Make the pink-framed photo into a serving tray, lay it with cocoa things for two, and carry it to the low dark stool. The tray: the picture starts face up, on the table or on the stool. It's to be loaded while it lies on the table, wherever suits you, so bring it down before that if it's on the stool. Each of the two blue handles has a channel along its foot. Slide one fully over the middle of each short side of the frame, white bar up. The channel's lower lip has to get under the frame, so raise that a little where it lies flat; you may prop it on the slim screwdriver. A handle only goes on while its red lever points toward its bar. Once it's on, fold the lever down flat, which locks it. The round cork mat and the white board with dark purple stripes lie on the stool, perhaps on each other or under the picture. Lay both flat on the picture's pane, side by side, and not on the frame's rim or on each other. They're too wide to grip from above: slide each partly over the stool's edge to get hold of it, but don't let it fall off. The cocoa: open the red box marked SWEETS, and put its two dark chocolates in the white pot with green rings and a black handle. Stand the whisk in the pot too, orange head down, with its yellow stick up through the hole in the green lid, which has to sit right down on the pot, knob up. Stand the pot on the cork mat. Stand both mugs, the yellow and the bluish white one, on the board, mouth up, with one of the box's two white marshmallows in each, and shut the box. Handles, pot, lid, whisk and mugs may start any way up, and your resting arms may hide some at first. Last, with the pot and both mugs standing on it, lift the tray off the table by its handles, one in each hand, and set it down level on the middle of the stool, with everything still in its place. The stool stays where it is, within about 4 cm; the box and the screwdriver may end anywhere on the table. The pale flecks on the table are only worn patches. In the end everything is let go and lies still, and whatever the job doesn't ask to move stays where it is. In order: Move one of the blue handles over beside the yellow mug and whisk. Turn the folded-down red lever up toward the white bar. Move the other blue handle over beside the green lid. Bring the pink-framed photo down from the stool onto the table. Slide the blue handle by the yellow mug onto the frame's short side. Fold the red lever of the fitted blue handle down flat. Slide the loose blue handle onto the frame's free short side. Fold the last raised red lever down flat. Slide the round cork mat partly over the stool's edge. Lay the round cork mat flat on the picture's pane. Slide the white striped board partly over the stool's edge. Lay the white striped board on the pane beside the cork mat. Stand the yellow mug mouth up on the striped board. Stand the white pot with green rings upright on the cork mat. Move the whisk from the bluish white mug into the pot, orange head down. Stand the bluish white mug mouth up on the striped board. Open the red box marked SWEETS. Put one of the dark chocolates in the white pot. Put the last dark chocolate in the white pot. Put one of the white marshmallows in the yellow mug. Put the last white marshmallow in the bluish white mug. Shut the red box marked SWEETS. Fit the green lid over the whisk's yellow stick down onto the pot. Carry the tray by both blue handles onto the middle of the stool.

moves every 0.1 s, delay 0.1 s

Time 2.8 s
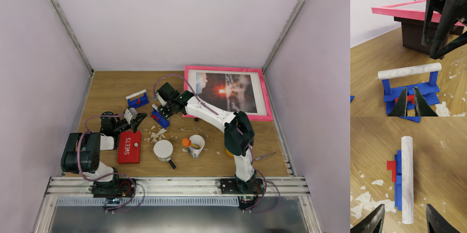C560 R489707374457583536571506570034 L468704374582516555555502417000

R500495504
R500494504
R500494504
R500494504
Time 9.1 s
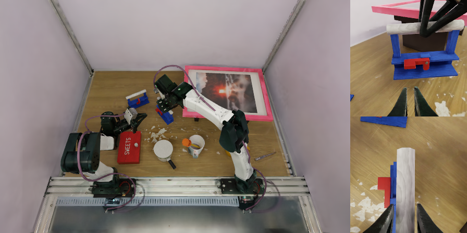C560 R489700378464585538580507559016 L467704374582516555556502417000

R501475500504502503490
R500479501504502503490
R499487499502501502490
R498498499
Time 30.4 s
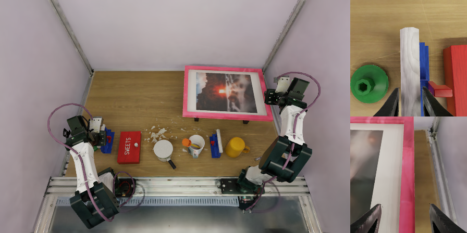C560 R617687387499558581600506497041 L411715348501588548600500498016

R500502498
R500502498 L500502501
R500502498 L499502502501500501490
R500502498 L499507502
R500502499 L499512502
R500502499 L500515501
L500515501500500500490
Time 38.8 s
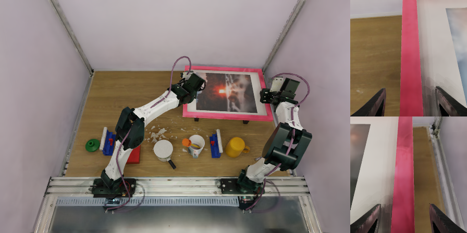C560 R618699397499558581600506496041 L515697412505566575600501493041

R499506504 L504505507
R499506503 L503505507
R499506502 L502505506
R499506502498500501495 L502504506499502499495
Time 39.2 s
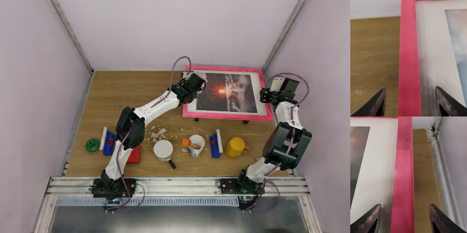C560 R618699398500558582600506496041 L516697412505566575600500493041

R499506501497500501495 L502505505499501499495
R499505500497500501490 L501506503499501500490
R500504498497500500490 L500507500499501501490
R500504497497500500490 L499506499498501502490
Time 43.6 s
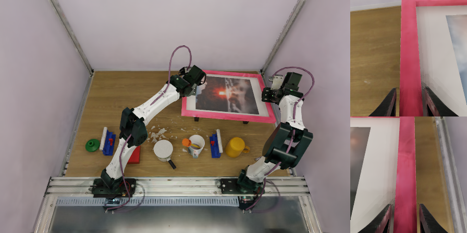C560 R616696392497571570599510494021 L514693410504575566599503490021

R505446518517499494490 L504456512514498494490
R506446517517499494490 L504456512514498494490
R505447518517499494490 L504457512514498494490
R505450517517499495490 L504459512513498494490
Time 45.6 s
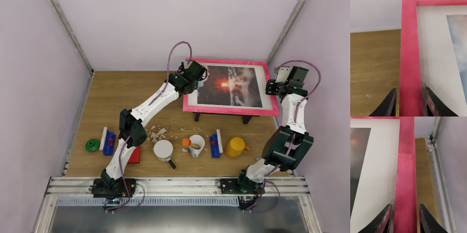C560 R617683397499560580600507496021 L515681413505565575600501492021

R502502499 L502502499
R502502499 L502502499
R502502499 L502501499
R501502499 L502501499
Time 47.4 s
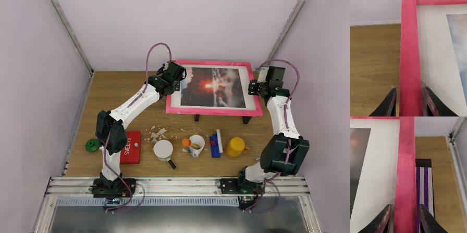C560 R595683397497561579600506499021 L492682410504568573600500495021

R452500506501504501490 L454496504503503500490
R453500506501504501490 L455495504503504500490
R453499506501504501490 L455495504503504500490
R453500506501504500490 L454496504503504500490
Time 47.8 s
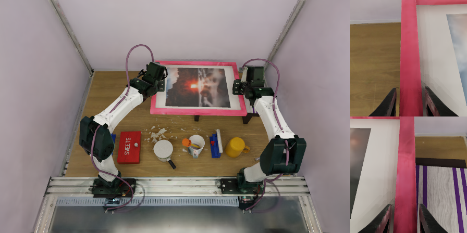C560 R577684397495561579600507501021 L474682409502568573600500496021

R452500507501504500490 L453497504503504500490
R451500510500503500490 L453497505503504500490
R450500512 L452498506503503500490
R449501513 L451499506503503500490
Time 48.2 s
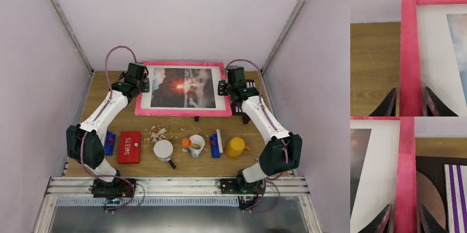C560 R560683397494560580600507502021 L457681407502568573600501497021

R450503510498503499490 L452501506502504500490
R450504508498503499490 L452501505502504500490
R451505508498503499490 L453501506502504501490
R451505509498503499490 L453502507503504501490
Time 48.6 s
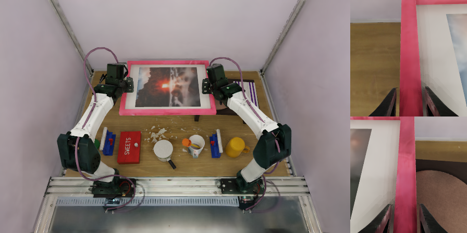C560 R541682399492559580600507505021 L438680407500567574600501500021

R450506509498503499490 L452503508503504500490
R451511510499503499490 L453508511503504501490
R452516511499504500490 L454512513503505501490
R455522511498504500490 L458519514503505501490
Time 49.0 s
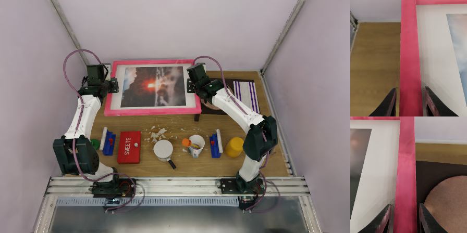C560 R524683401490558581599507507021 L421681406498567574600501502021

R458527513498504499490 L460524517503505501490
R461531514498504499490 L463530521503505501490
R464535515499505500490 L466534525503506501490
R468537516500505500490 L469537526504506501490
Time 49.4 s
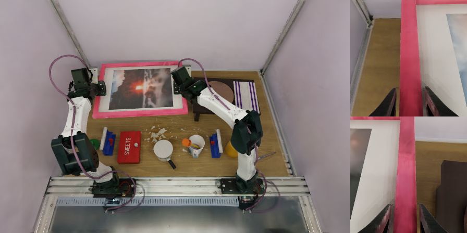C560 R509689403488559580599508510021 L406686406496567574600501505021

R469537515501505501490 L471537526505505501490
R475538514501505501490 L477540524505505501490
R481539513502505501490 L483541523505505501490
R489542511501505501490 L491544521505505501490
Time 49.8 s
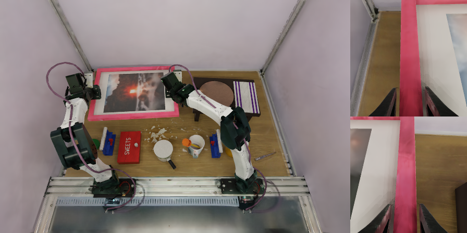C560 R499699405488559580599508510021 L396697408496567574600501505021

R494545509501505501490 L495545519505505501490
R497549507501505502490 L497547517505504502490
R498552506501505502490 L497548516504504502490
R498553505500504502490 L498549515504504502490
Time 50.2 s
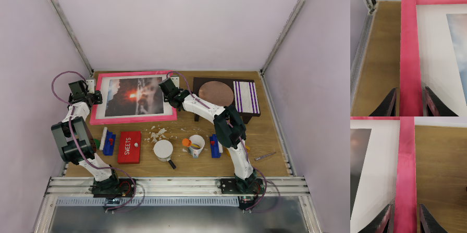C560 R498711407488559580599507509021 L394710409497567574600500505021

R498553504500504501490 L498549513503504502490
R499547504500504501490 L499544512503504502490
R499541503500504501490 L500538511503504502490
R499534503500504501490 L500531510503504502490
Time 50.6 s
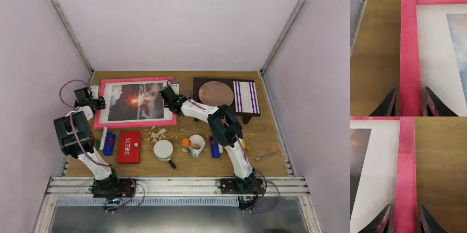C560 R497723407489559580599507509021 L394722410497567574600500504021

R500530502500504501490 L500527509503504502490
R500529502500504501490 L500526509503504501490
R501529501500504500490 L501527508502504501490
R501530501499504500490 L502528507502504501490
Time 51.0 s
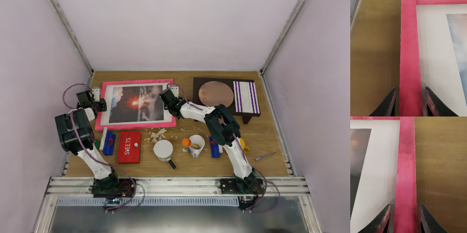C560 R497729407489559580599507509021 L394727410497567574600500504021

R501530500499504500490 L502529505501504501490
R502528499498503500490 L503526504501504501490
R503525499498504500490 L503523504500504501490
R503521499498504500490 L503519504500504501490
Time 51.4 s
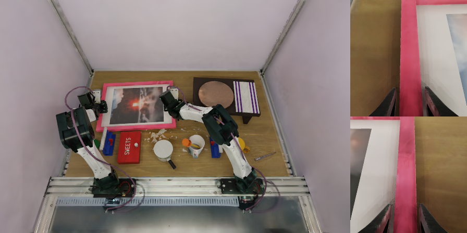C560 R497733407489559580599507509021 L394732411497566575600500504021

R503519499498504500490 L502517504500504501490
R503518499498504500490 L502516504500503501490
R503518499498504500490 L502516504500503501490
R503518499498504500490 L502516504500503501490
R503518499498504500490 L501516504500503501490
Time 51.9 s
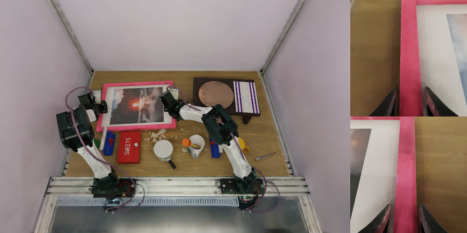C560 R497733407489559580599507509021 L394732411497566575600500504021

R503517498498503500490 L501515503500503500490
R503511499499503500490 L502508502
R503509498 L501506499
R503509498 L502506499
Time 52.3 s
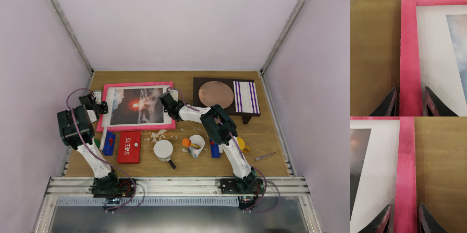C560 R497735407490559580599507507021 L394734412498565576600500503021

R503509498 L502506498
R503509498 L502506497
R503508498 L502506496
R503508499 L502506496497501500490
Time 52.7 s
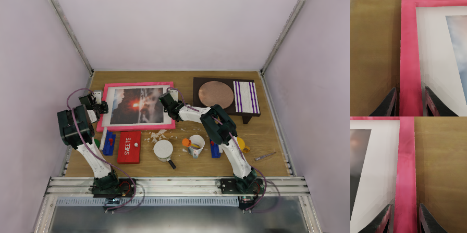C560 R497735407491558581600507507021 L394734413498564577600500502021

R502508499 L501506496497501500490
R502508499 L501506496
R502508498 L501506496
R502508499 L502506496
R503508498 L502506496
R502508498 L502506496
R502508498 L502505496497501500490
R503507498 L502505496497501500490
R503505498498501499514 L502503496497501500514
R503503498 L502502496497500500500
R503501497497499497517 L502500495496500499517
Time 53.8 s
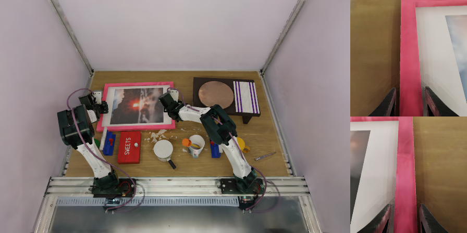C560 R496735408491557582599511503027 L393734413498564577600502501027

R505498494496495492506 L503499493495498496507
R506489492496494489509 L504491491496498495509
R505479491496493489506 L504481490497498495506
R505471481496493488500 L503472482498497496500
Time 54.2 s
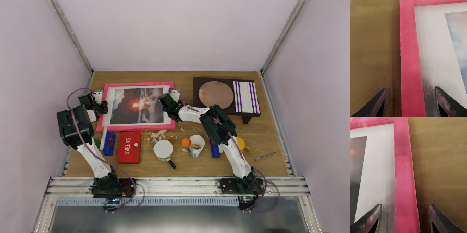C560 R496736408492556582599517498044 L394734412499566575600503498043

R505463472497492488500 L501463476500496496500
R504460469497491488500 L500462478503496498500
R505459470498491489500 L500463483504497499500
R509461476498491489500 L507474486502503501500
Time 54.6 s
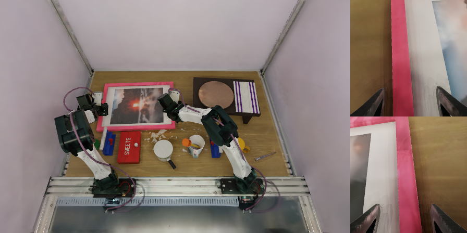C560 R495731404491558581598517498044 L396730405501570571600502496043

R515466479497492488500 L516485485497509503500
R522459474496492488500 L534488478493520506500
R525448469497492490500 L548485473491528509500
R529437463497492491500 L561480470489535511500
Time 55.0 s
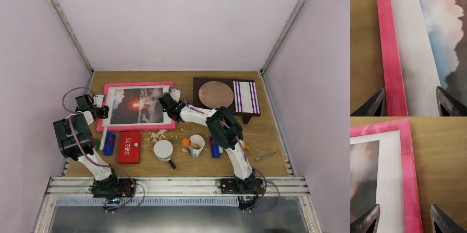C560 R497724400491558581598519498044 L401730399507576565599505484043

R530432460498491493500 L570479469488540512500
R533436456497491493500 L570480467487541513500
R536445451496490492500 L567479469487542513500
R541456443494490491495 L565477469487541514500
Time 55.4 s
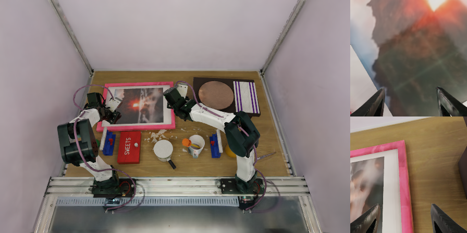C560 R504704393488554583597525497044 L424730388522586545581510443043

R546463437492489491495 L562477469487541515500
R552471430491489491495 L561478468487540516500
R556477425489488490500 L558481467486539517500
R559490421487488489500 L556484471487535516500
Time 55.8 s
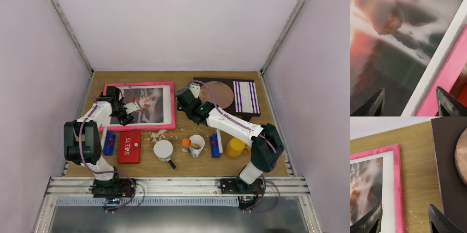C560 R515690379486554583595530497039 L448726378527594522543508410043

R560502419485488487500 L553488475487533516500
R561521419482488484500 L539490482491523513500
R560534419479488481500 L527490490495515510500
R559546422477488478500 L509491495498505507500
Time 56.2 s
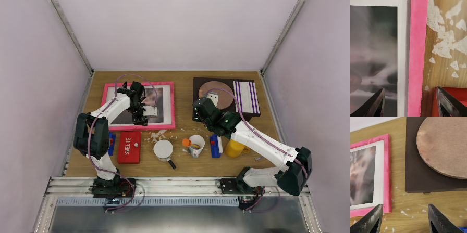C560 R531685360483559579595532496038 L467724370520598502505501400043

R558553423475488477500 L501492500500499505500
R556555429476488477495 L497493503501496503500
R554553433477488478495 L498493504502495502500
R544541446481488481500 L499493506502494502500
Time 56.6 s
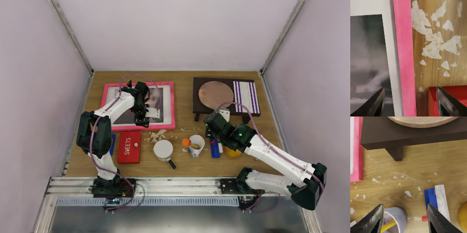C560 R546698341489574567597522492034 L468724367517599497498497400043

R534531456484487483500 L499493506503494502500
R523521468488487486500 L500493506503494502500
R517516475490487487500 L500495504502495501500
R515513478491488488500 L501495503501496500500
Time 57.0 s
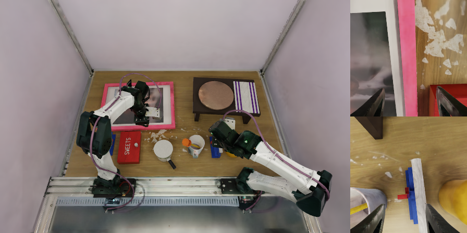C560 R551703335492578562598517491034 L468723368515599499500499400043

R514511480492488488500 L501496502
R513511481492488488500 L501497501
R513510481493487488500
R513509483493488489500
